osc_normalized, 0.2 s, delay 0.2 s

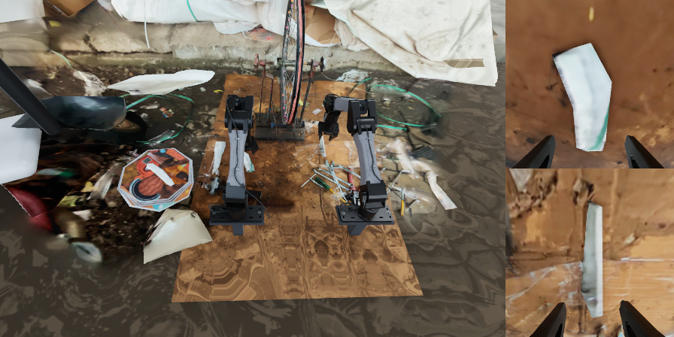R 507 -200 65, 7 2 -100, -11 -99 -3, 52. L 399 221 54, 3 -2 -100, 33 -94 3, 68. Camera -496 191 1057, 62 0 -78, 0 -100 0

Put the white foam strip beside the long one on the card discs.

[0.003, -0.001, -0.002, -0.001, -0.003, -0.007, -0.10, 0.001, -0.002, -0.001, 0.000, 0.000, 0.000, -0.47]
